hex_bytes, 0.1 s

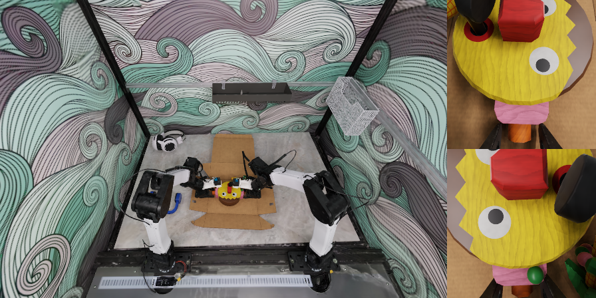R 106 860 428, -45 89 3, 8 1 100, 35. L -66 866 436, 62 79 -1, -1 -1 -100, 35. Camera 890, -1 76 65, 100 1 0

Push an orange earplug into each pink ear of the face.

8027FE7E780080080097F8017FF7DE80080080096A
